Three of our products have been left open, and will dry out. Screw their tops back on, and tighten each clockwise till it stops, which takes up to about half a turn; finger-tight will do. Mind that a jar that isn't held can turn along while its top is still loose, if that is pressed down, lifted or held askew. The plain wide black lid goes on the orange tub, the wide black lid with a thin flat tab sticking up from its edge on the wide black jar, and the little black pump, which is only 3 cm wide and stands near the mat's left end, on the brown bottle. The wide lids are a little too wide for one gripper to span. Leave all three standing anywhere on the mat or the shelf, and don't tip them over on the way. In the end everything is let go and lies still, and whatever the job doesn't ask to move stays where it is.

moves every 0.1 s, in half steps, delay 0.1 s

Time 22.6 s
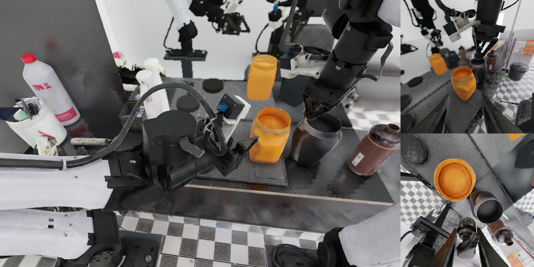C546 R564580341500598519575487564032 L525584328577520560559511420050

R556478493504480504500 L564498500501500490500
R574476494504480504500 L580512497500502492500
R548484497502480504500 L556512499
R546494497500476504500 L556514501498500496500
R554496497498474504500 L564514502500502492500
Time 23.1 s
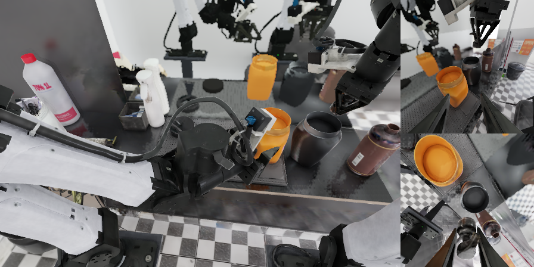C546 R577578341498598519570488571032 L536588327579516559558509419050

R572498498498474502500 L578530499498504492500
R546498499500478502500 L556526499
R546502497500474502500 L556526497
R554504497496472502500 L564524498498502492500
R572510496494472500500 L576538498498504494500
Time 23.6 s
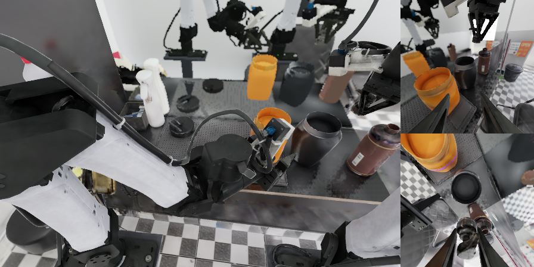C546 R591579341497599515561490579032 L548594327582514556556506417050

R548510497496476500500 L552534499
R548510495496474500500 L554532497498502496500
R558510495494472498500 L566528496500504492500
R576518496492472496500 L578546495498506494500
R552516493492478498500 L556538495
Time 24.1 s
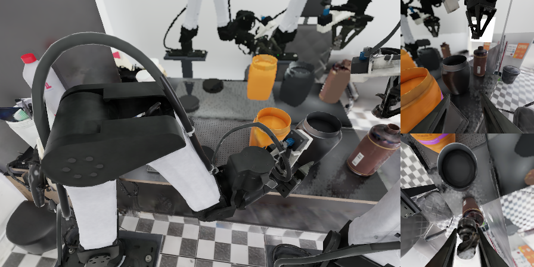C546 R605584342495599509549495587032 L560604327583513554554505416050

R552516491492476496500 L556536495498504496500
R562512490492474496500 L566534494498504492500
R578520491490472497500 L578548491498506494500
R558518491492478496500 L556542493496504498500
R527506490496484498500 L558532495498504496500
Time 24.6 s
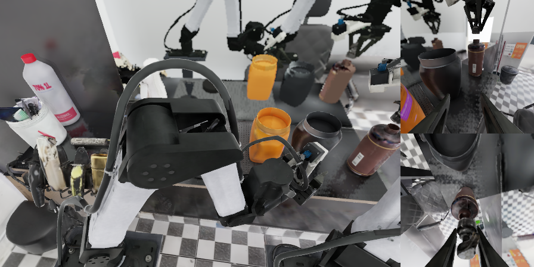C546 R617589342496600502537500593032 L569612326585512552552503415050

R506492492500490498500 L570528496498504494500
R502488492 L584540495498504494500
R500490492 L560534493
R498490492 L562522500498500498500
R500492492 L575510508500498496500
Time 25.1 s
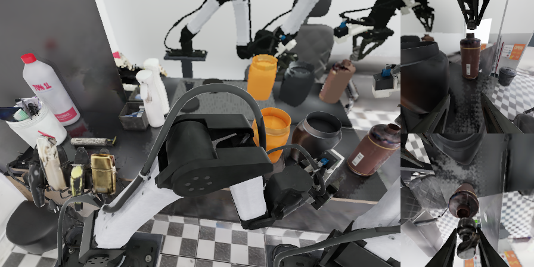C546 R619590342496600500531501595032 L581618327586510550551501414050

R500492494 L591506511502496494500
R498492496 L560512504
R496492498 L553514513500488500517
R496492498 L551512519500482502517
R498492498 L555508523500480500509
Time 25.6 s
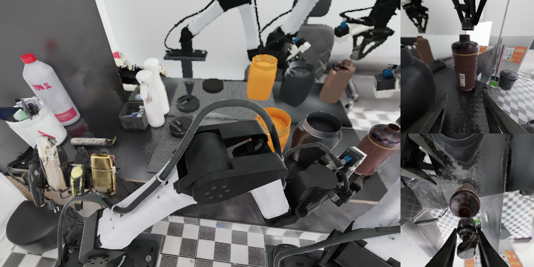C546 R620589341496600500531501595032 L595617329585507552552500415062

R498494498 L543508520500480500500
R498496500 L533512520500480500500
L525514521498480502500
L521516517498480502500
L519516513498482500500
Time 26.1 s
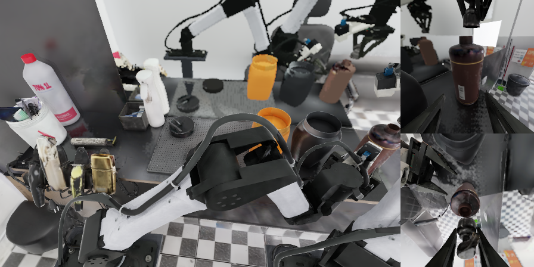C546 R619588341497600501531500595032 L603617334579506561562501421066

L517516511500484500500
L517518511498484502500
L517518511498486502500
L514514507498486500500
L510516503498490500500
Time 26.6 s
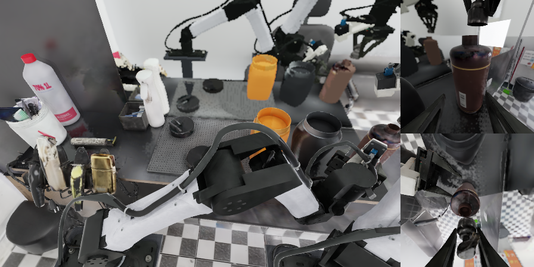C546 R619588341497600501531500595032 L606617337573506568568501427066

L506518498498494502500
L506518496
L506518496
L506518496
L504516496
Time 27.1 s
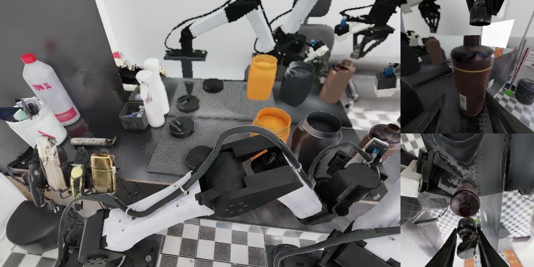C546 R619588341497600501531500595032 L606617337571506570570500429066

L502510498
hold
hold
hold
hold
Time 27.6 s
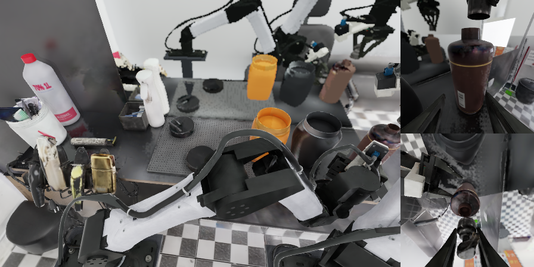C546 R619588341497600501531500595032 L607619337570507571571500429066

hold
L506504492500500500518
L511508485500500500518
L518512495500500500509
L523514509
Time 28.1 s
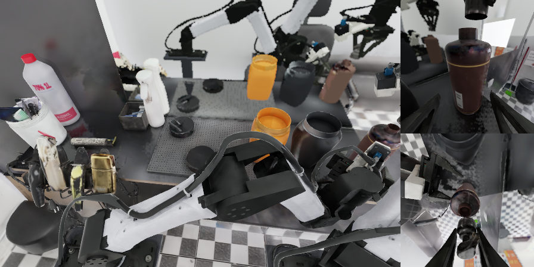C546 R619588341497600501531500595032 L609620335571507570571500429084

L515510513
L513506519
L513504521
L513504523
L509504521
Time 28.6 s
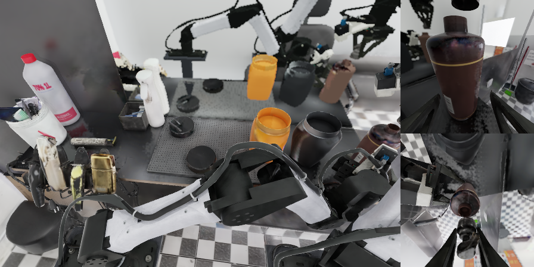C546 R619588341497600501531500595032 L613621336571507570571500429084

L507506524
L508506526
L510508525
L511508523
L507506520
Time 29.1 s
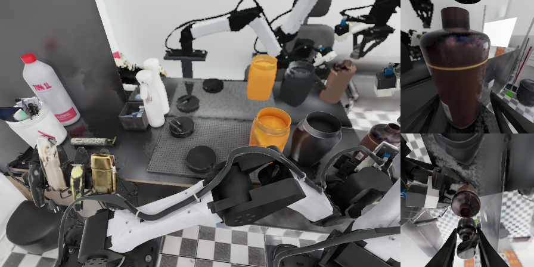C546 R619588341497600501531500595032 L615622339569506572572500430084

L505504514
L503502512
L501502510500504500494
L501502510500504500494
L500502508500504502489
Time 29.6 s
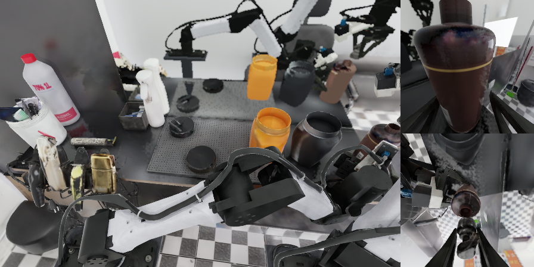C546 R619588341497600501531500595032 L615622340569507572572500431080

L502502504500504502489
L502502500500504500489
L504502498500504500489
L504502498500504502494
L502502498500502500494
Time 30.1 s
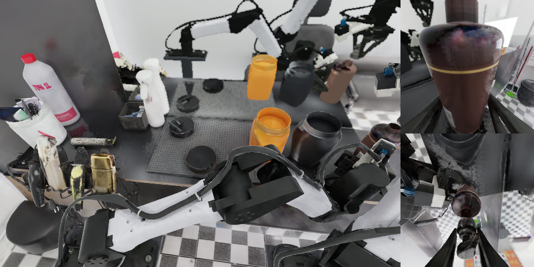C546 R619588341497600501531500595032 L615622341570507571572500430071

L502502498500502500494
L502502498500502500504
hold
hold
hold
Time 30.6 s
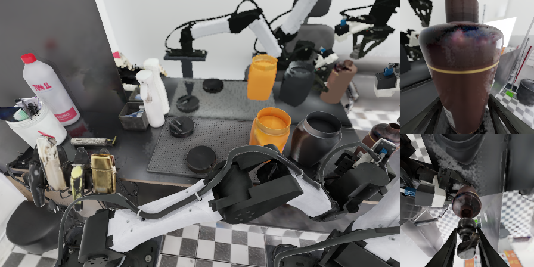C546 R619588341497600501531500595032 L615622341570507571571500430071

hold
R488504501
R474508504
R478504503
R488492507504502496500
R496492502
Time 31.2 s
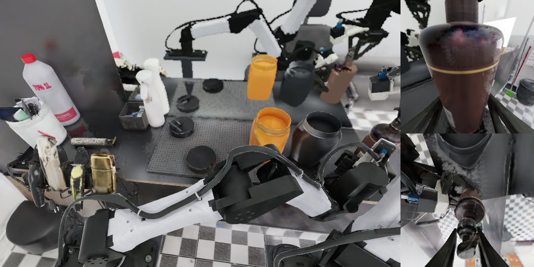C546 R616591340494600499532503595032 L615622341571507571571500429071

R500500502
R500508502
R498512502
R498514500
R500506498
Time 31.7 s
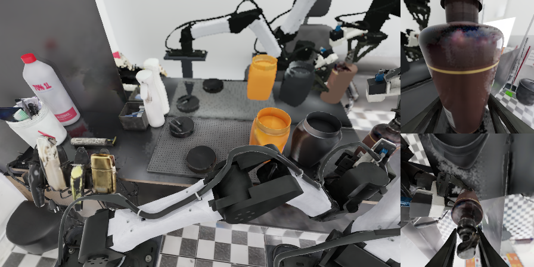C546 R617593341495600501532501595032 L615622341571507570570500429071

R500504498
R500508498
R498508498
R498512496
R498516496
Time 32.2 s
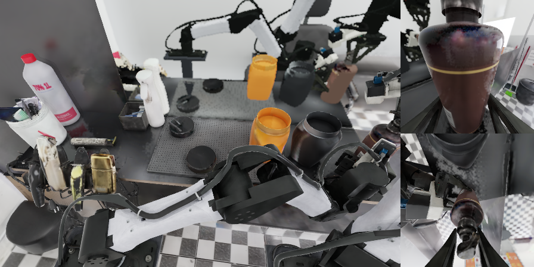C546 R617594341496600502532500595032 L615622341571507570570500429071

R498514496
R498514496
R498516496
R498514496
R498514496
R498514496
R498514496
R498514496
R498516496496516502490
R498516496496534502490
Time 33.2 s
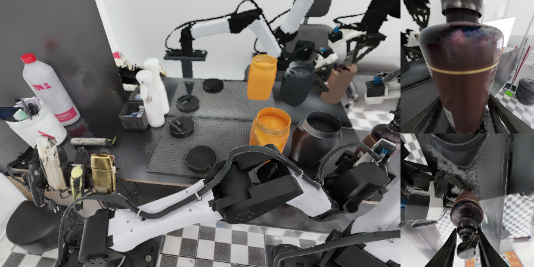C546 R617594341497600503533499594032 L615622341571507570570500429071

R496516494494548502490
R496518494494554502490
R496518494494558502490
R496518494494560502490
R496520494494562504490
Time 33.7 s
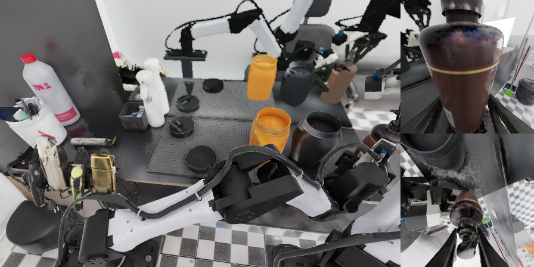C546 R616594341498600503557498582032 L615622341571507570570500429071

R496520494494562504490
R496520494494562504490
R496520494494562504490
R496520496494562504490
R496522496494562504490
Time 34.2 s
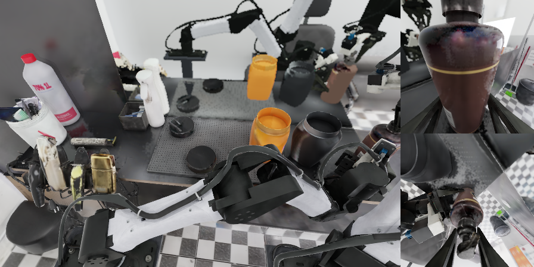C546 R616594341499600504582498557032 L615622341571507570570500429071

R494522496494562504490
R494522496496562504490
R496522496494562504490
R496522496494562504490
R496522498494560502490
